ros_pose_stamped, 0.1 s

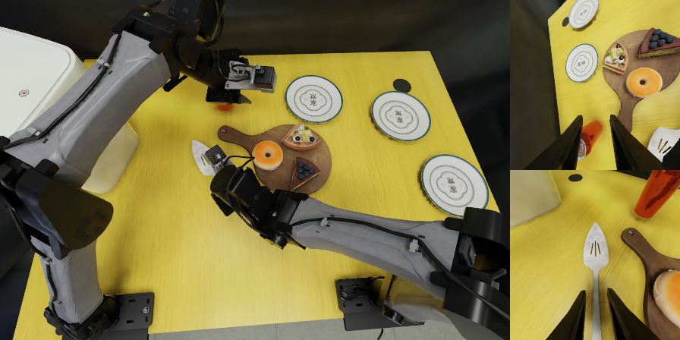R 279 44 65, 59 43 -68, 58 -81 -1, 32. L 444 -24 184, 19 -61 -77, -88 24 -40, 41. Camera 94 -5 612, 35 -5 -93, -6 -100 3
right_pose: {position: {x: 0.2787, y: 0.0440, z: 0.0652}, orientation: {x: -0.874, y: -0.280, z: -0.377, w: 0.125}}
right_gripper: {position: 0.0318}
left_pose: {position: {x: 0.4442, y: -0.0236, z: 0.1836}, orientation: {x: 0.526, y: -0.780, z: 0.326, w: 0.099}}
left_gripper: {position: 0.0406}

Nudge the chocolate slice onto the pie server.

right_pose: {position: {x: 0.2776, y: 0.0437, z: 0.0630}, orientation: {x: -0.875, y: -0.283, z: -0.372, w: 0.127}}
right_gripper: {position: 0.0326}
left_pose: {position: {x: 0.4440, y: -0.0236, z: 0.1835}, orientation: {x: 0.526, y: -0.780, z: 0.325, w: 0.100}}
left_gripper: {position: 0.0395}
